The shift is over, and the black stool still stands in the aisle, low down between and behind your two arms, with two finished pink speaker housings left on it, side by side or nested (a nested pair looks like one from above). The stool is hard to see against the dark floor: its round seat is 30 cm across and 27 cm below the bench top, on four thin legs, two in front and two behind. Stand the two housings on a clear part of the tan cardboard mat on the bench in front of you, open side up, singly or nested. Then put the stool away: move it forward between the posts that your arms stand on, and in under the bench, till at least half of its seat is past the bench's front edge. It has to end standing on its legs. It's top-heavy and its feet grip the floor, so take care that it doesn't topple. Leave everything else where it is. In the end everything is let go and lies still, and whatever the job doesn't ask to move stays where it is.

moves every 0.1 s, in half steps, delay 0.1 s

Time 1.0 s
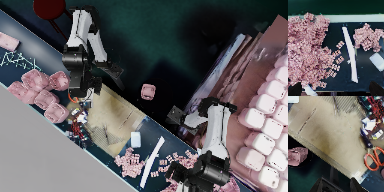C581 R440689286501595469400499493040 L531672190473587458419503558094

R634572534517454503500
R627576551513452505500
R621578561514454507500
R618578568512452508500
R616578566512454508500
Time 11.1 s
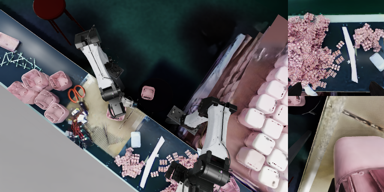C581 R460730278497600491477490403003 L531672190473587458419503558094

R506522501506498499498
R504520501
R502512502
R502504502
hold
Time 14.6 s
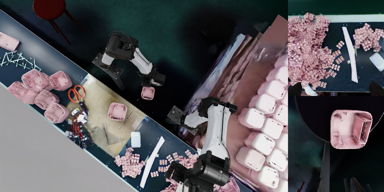C581 R501770320492600496482494402040 L531672190473587458419503558094

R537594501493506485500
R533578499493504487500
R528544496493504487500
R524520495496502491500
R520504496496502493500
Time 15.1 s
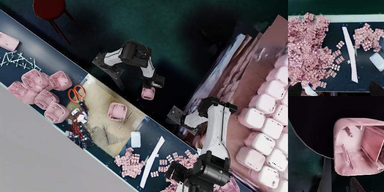C581 R504787321495600494480494402040 L531672190473587458419503558094

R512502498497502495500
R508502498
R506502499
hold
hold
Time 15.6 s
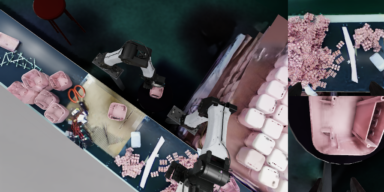C581 R506788320499600493479493402040 L531672190473587458419503558094

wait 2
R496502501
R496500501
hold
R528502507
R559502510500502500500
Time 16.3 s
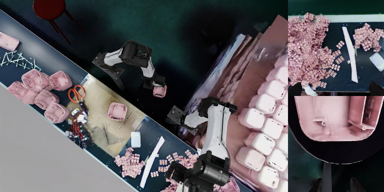C581 R506788320498600493479493403040 L531672190473587458419503558094

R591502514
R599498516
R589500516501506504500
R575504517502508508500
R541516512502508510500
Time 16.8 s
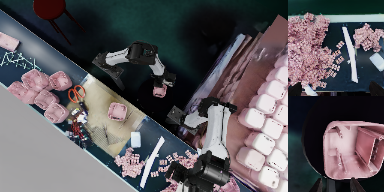C581 R527789323503600492479493403040 L531672190473587458419503558094

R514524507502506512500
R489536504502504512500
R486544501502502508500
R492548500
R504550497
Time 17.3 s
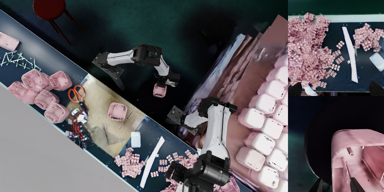C581 R530796325497600493477492403040 L531672190473587458419503558094

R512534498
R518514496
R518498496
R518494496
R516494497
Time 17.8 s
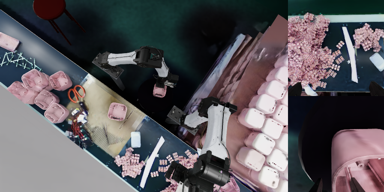C581 R529802325496600493477492403040 L531672190473587458419503558094

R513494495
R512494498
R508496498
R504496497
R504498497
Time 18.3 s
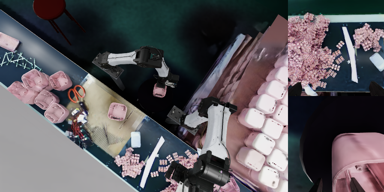C581 R530801325498600493477492403040 L531672190473587458419503558094

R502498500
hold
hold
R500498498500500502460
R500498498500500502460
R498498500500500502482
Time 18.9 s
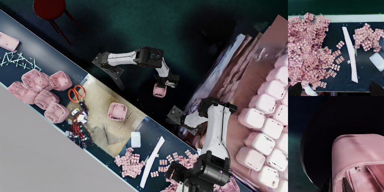C581 R531801325498600493477493403010 L531672190473587458419503558094

R494500499
R492502500
R494502499
R496500501
hold
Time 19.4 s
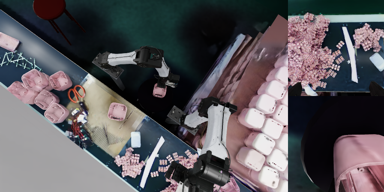C581 R531801325498600493477493403003 L531672190473587458419503558094

hold
hold
hold
R496462499 L477512527502510498486
R494424499 L454524554505522495486
R471376500 L426538589509536492492
